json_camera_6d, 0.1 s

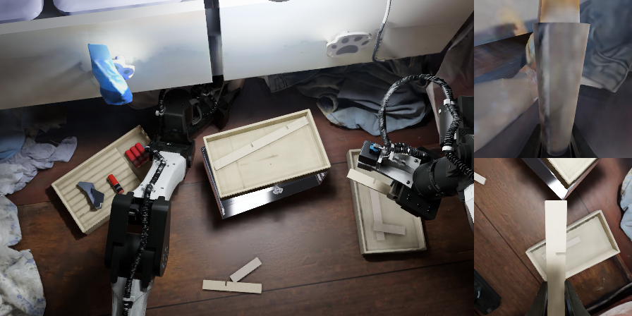R 275 57 786, -23 22 95, 44 -85 31, 17. L -11 -162 1055, 66 -60 45, 74 63 -25, 26. Camera 967, 0 -32 -95
{"right": {"position": [0.275, 0.057, 0.786], "rotation": [-0.869, -0.485, -0.097, 0.438, -0.845, 0.305], "gripper": 0.017}, "left": {"position": [-0.011, -0.162, 1.055], "rotation": [0.135, -0.498, -0.856, 0.740, 0.625, -0.247], "gripper": 0.026}}

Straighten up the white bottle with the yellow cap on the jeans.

{"right": {"position": [0.275, 0.058, 0.785], "rotation": [-0.868, -0.486, -0.098, 0.439, -0.845, 0.305], "gripper": 0.011}, "left": {"position": [-0.019, -0.167, 1.037], "rotation": [0.156, -0.497, -0.854, 0.741, 0.631, -0.232], "gripper": 0.026}}
